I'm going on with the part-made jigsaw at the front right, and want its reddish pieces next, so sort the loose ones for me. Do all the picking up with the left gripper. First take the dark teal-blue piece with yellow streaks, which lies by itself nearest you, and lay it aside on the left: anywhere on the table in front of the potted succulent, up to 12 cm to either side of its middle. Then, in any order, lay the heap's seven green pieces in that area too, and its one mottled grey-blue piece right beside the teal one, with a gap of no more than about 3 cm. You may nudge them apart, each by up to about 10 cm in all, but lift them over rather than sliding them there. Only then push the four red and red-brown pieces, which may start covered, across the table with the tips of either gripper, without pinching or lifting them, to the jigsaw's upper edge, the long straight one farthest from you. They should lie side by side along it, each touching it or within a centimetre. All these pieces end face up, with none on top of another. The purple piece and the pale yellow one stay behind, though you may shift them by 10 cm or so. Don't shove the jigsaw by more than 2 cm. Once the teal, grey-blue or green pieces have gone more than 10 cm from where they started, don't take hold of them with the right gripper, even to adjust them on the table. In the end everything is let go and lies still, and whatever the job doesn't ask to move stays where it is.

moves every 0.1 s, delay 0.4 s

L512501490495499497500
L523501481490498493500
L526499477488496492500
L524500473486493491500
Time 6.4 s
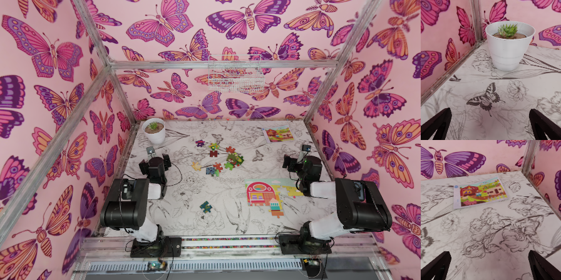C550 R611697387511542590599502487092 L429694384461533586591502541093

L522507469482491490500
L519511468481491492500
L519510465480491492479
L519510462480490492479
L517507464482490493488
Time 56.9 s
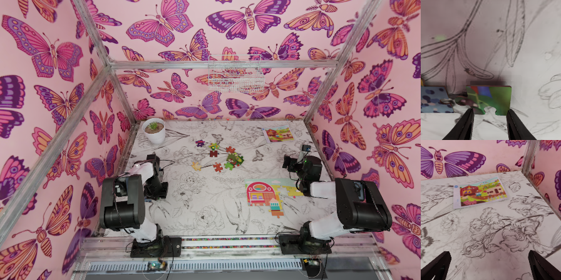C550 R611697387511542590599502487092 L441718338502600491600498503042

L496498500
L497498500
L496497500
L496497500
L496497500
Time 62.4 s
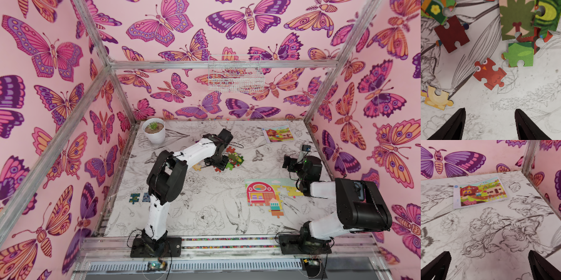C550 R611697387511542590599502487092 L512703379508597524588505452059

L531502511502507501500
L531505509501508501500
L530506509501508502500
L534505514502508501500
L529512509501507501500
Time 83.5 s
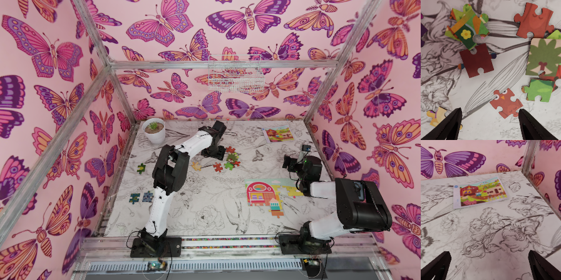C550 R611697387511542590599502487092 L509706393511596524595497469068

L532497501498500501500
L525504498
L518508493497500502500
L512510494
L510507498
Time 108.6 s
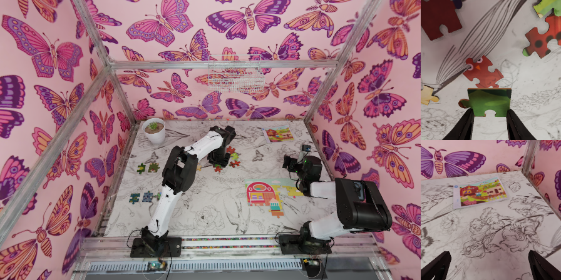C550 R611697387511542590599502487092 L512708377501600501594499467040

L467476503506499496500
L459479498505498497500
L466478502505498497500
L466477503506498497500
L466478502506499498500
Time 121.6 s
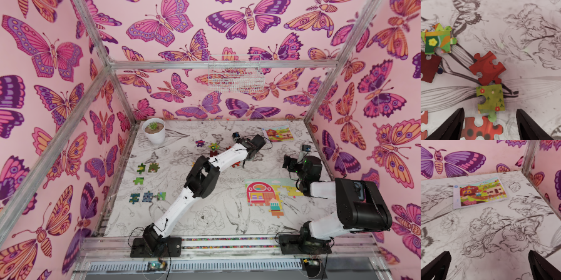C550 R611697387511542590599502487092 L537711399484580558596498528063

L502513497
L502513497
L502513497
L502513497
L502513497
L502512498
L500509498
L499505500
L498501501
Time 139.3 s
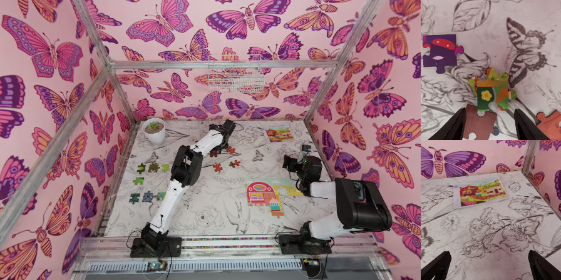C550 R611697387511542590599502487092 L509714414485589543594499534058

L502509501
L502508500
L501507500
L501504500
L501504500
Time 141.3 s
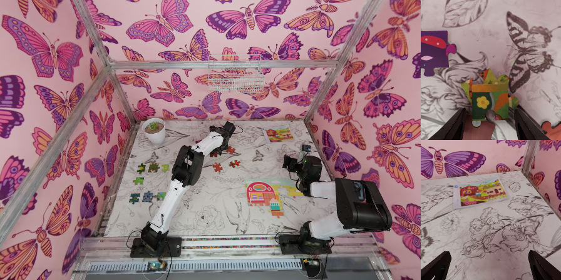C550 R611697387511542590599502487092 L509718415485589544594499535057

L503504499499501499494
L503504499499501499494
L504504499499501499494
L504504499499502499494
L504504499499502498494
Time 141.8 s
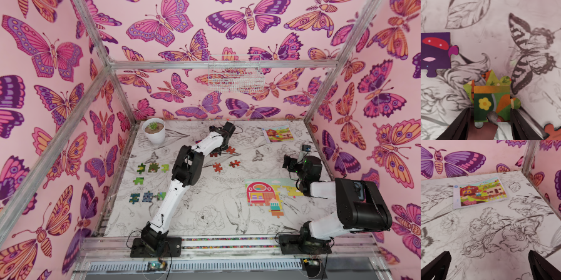C550 R611697387511542590599502487092 L509718415483588544594500535047

L504504499498501498494
L504504498498501499495
L504504497498502499495
L504504497498502499507
L504504498
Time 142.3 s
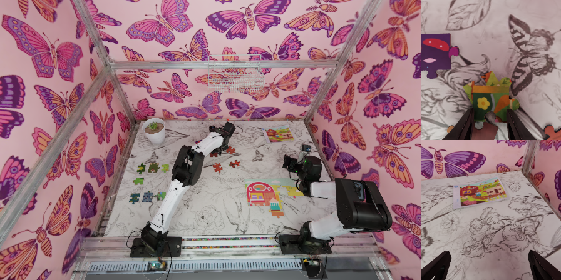C550 R611697387511542590599502487092 L509718416483588545594500535040

L506484501502501496500
L508463504505501494500
L496450497505503495500
L485436490504504495500
L475439483504505495500
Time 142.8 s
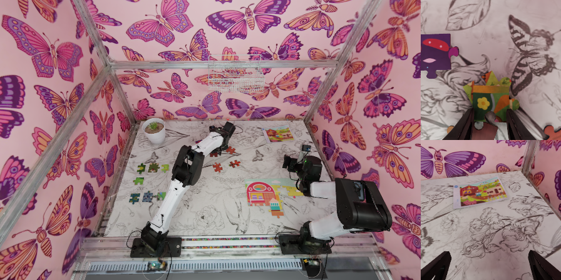C550 R611697387511542590599502487092 L509718416483588545594500535040

L470448484505506495500
L464466484504506496500
L477479492504506496500
L480482492504506496500
L480479491505507495500
L473476485505508495500
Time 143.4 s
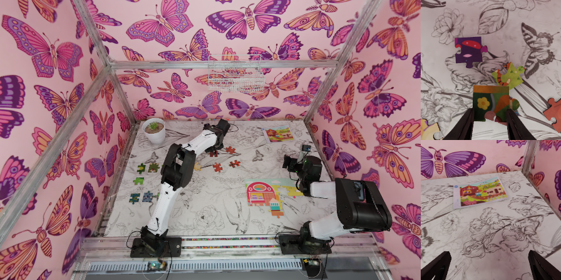C550 R611697387511542590599502487092 L500707408485588545595499533040

L480472494506506495500
L480472496507506495500
L479476493506507496500
L471481483504508497500
L479479490504507496500
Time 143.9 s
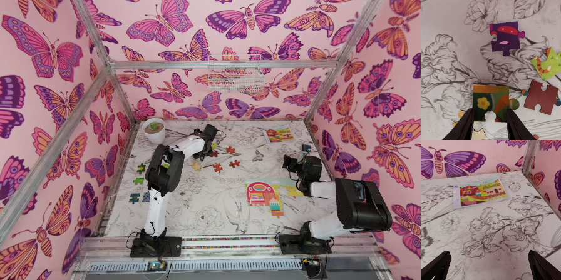C550 R611697387511542590599502487092 L486708399486589543596501529040

L480478492505507496500
L479479491506508496500
L471482484504508497500
L479481490505507497500
L480480493506507497500
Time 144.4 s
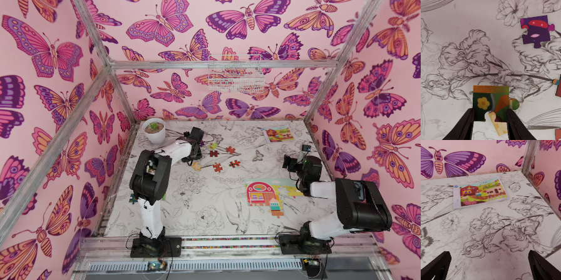C550 R611697387511542590599502487092 L475706393488589543597501525040

L479482490505509497500
L471484483504508497500
L478483490505507497500
L481483490505508498500
L480484489505510498500
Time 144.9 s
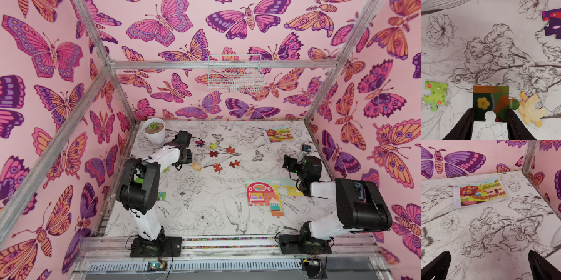C550 R611697387511542590599502487092 L464705387490589544598500522040

L471486483504509498500
L479485489505508498500
L480485490505509498500
L479487488505510498500
L471487483504510498500
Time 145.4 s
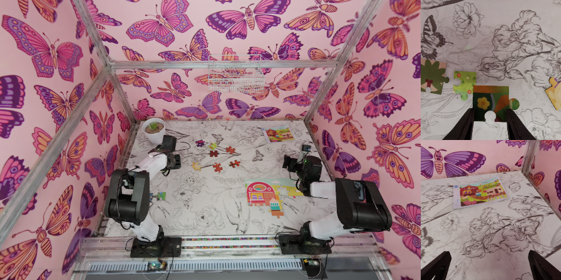C550 R611697387511542590599502487092 L450705378492590543598500518040

L480486488505509499500
L483490488505510499500
L481496485504511499500
L474499482503510498500
L475504486504509499500
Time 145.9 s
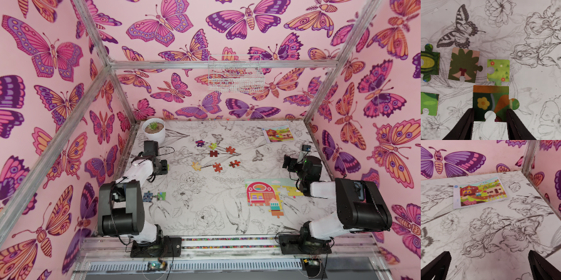C550 R611697387511542590599502487092 L438704371493590543599500516040

L484506492506511499500
L491509495506511499500
L496502502507509500500
L498502507507508500500
L499503508507506499500
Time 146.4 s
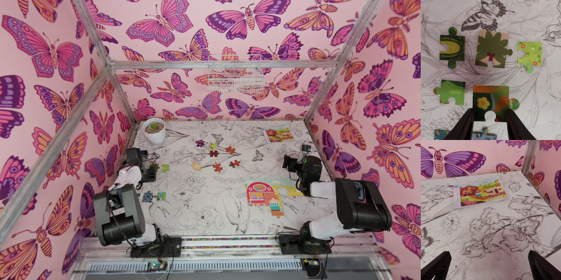C550 R611697387511542590599502487092 L425708362495591541599500512040

L499506506506505499500
L499505505506504499500
L500501507506504499500
L500500508506504499500
L500500509506504499500
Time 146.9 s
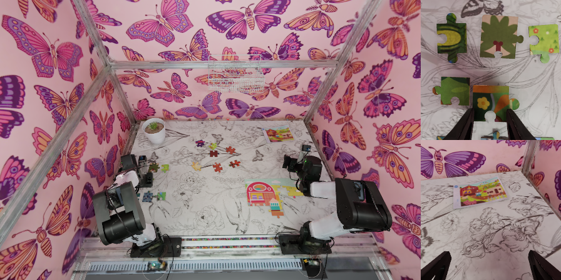C550 R611697387511542590599502487092 L422713359497591541600500506040

L501501507506504499500
L502501507505503498500
L502497507505503498514
L502495508505503499514
L502493507505503499509
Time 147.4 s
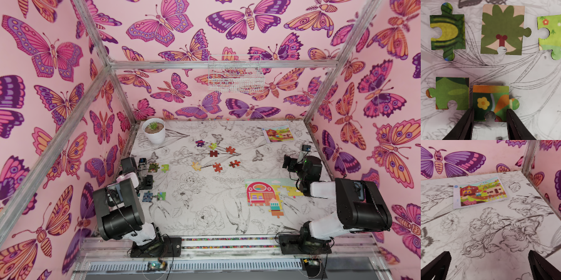C550 R611697387511542590599502487092 L421717359497591542600501505040

L502493507505503499500
L502494506505503498500
L503494506505503498500
L503494505505503498500
L503494505504503498500
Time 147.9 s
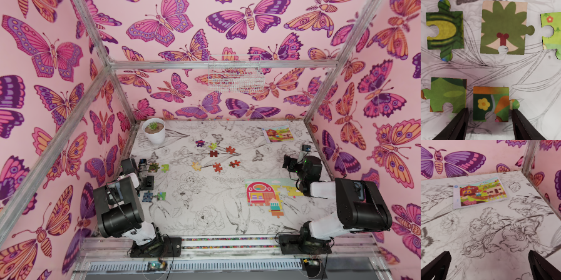C550 R611697387511542590599502487092 L421719359497591542600501505053

L503494505504503498500
L503494506504503498500
L503494506504503498500
L503493506504503498500
L503493506504503498500
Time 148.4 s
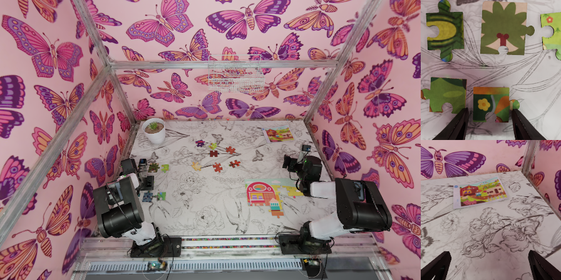C550 R611697387511542590599502487092 L421719359498590543600501505053

L503493506504503498500
L503493506504503498500
L503493506504503499500
L502493505504502499500
L500494505504501499500
L500494504503501500500
L499494504503501500500
L500494504503501500500
L500494504503501500500
L500494504503501500500
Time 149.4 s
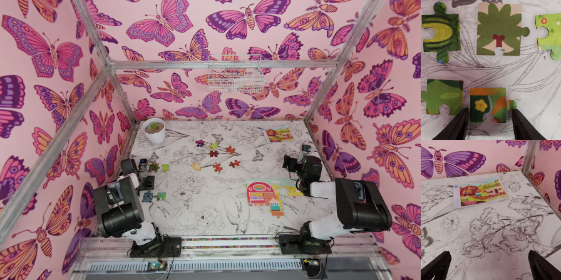C550 R611697387511542590599502487092 L422719360500590544600499503053

L500494504503501500500
L499494504503501500500
L499494504
L499495504
L499495504
L499495504
L496474509509500505500
L493453515517500508500
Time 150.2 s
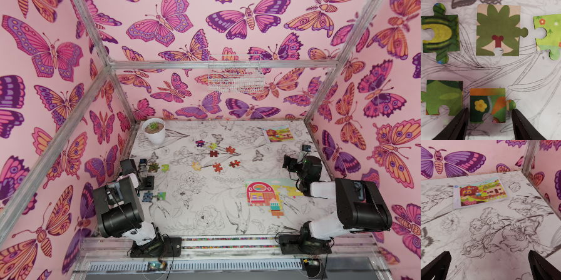C550 R611697387511542590599502487092 L422718360501590544600498502053

L505451521515503507500
L520463523508505504500
L526482520500506501500
L531492520496506500500
L530499519495504499500
L533503521494504500500
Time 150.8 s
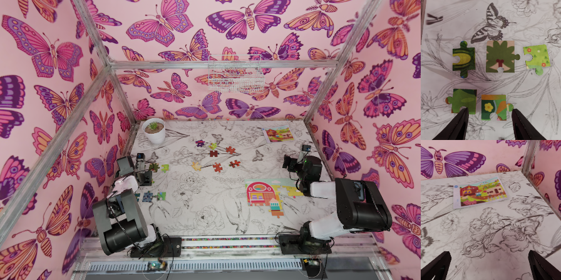C550 R611697387511542590599502487092 L421706364496582557600505501053

L524503515496502500500
L523501517497502500508
L524500519497503500508
L531500525497505501505
L526500519497504501500
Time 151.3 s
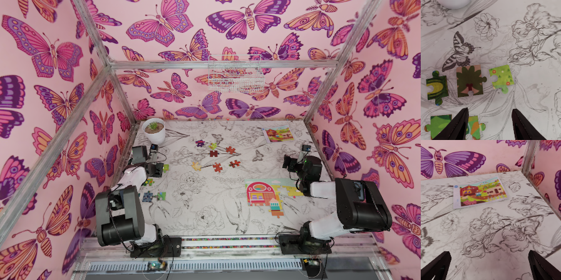C550 R611697387511542590599502487092 L436703374504583556599505487053

L525501517497503501500
L527501518496503500500
L532501523496505500500
L526501518497504500500
L526502516497503501500
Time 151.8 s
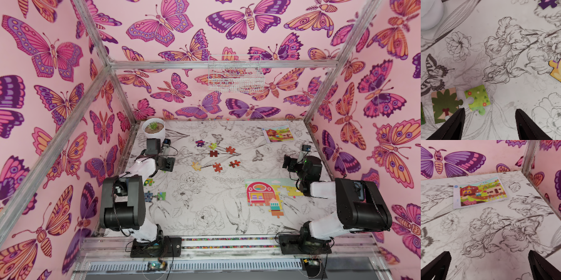C550 R611697387511542590599502487092 L447703382509584553597504477061

L528503517496504501500
L534503523496505501500
L527503517496504501500
L526504515496504501500
L528504516495505501500
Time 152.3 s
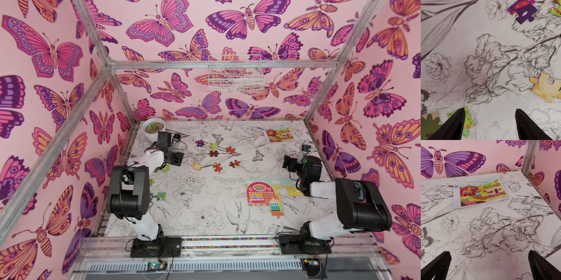C550 R611697387511542590599502487092 L458703389513585551595504469061

L534504522495506501500
L528505515496505501500
L529506512496505501500
L530506513495506501500
L536505520495507501500
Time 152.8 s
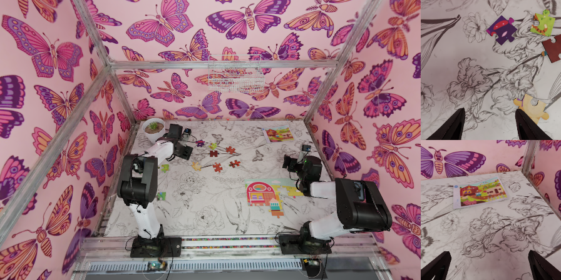C550 R611697387511542590599502487092 L468702397517586548592503461061

L529506514495506501500
L530507510494507501500
L531508511494508502500
L537508517494509502500
L529509509495508502500
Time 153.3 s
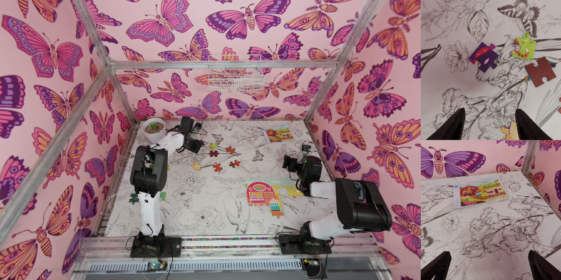C550 R611697387511542590599502487092 L482702408521587545588503452061

L530512506494508502500
L529513507493508502500
L532512513494508502500
L527519507494507502500
L521525498493506502500
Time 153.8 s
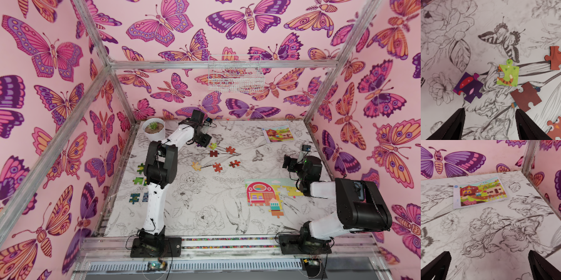C550 R611697387511542590599502487092 L494702416525588541583502444061

L515527495493505502500
L512524497495504502500
L510518498496503502500
L509516497497503501500
L508515497498502501500
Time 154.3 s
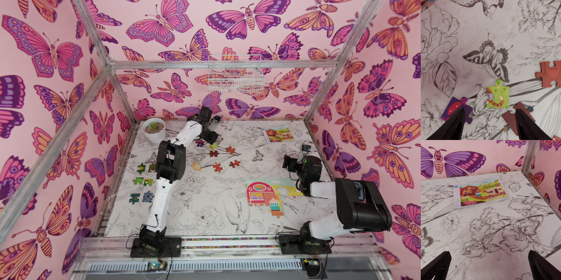C550 R611697387511542590599502487092 L504705422528589537578501438061

L507517496498502501500
L507520497497502501500
L507523497497502501500
L507523496497502501500
L507517497
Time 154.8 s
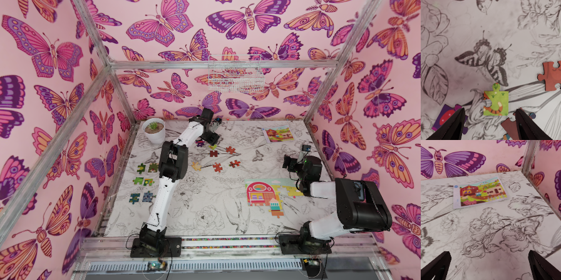C550 R611697387511542590599502487092 L505708423528590534577500436061

L507512498
L507512497
L507512496
L506512496
L506512496
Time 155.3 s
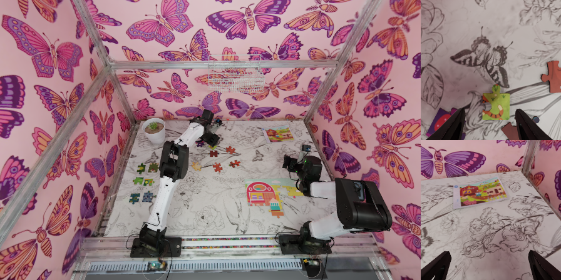C550 R611697387511542590599502487092 L506711423528590533577499436061

L506513496
L506513496
L506513496
L506513496
L506513496
L506513496
L506513496
L508519496
L510523496498502502500
L511527495498502502500
L510529495497502502500
L508527495497501502500
L506522496498501502500
L504520497
L505521497
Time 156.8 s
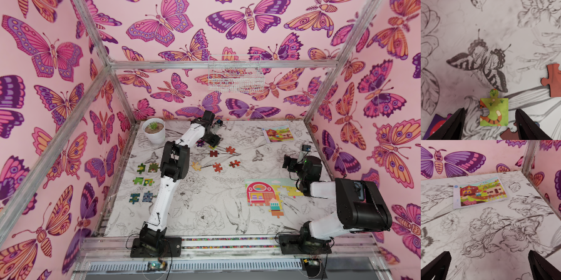C550 R611697387511542590599502487092 L507713423529590534576500435061

L504524496498500502500
L504523495497500502500
L504522495497500502500
L504519495497500502500
L504516495498500502500
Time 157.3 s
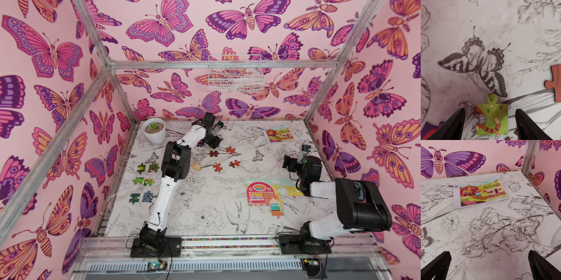C550 R611697387511542590599502487092 L508716424529590533576500435061

L504514495
L504514495
L504514495
L504513495
L503513495
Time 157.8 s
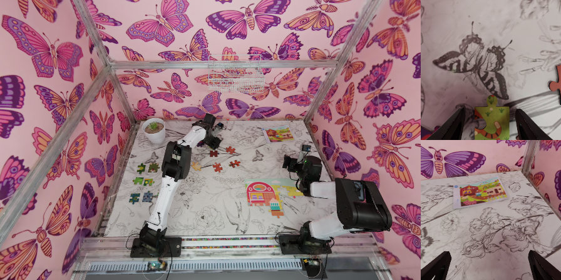C550 R611697387511542590599502487092 L508718424529590533576499435061

L503513495
L503513495498500502500
L503513495498500502500
L503513495498500502500
L503513495498500502500
L503513495498500502500
L503513496
L501512496
L500512496497500502500
L499512496497500502500
L499512496497500502500
L499512496497500502500
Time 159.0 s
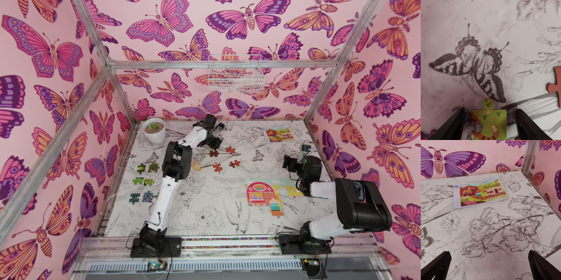C550 R611697387511542590599502487092 L509719423529590533575500434061

L499512496497500502500
L499512496497500502500
L498512495497500502500
L498512494497500502500
L498511494497500502500
L498512494497500502495
L498512494497500502495
L498512494497500502494
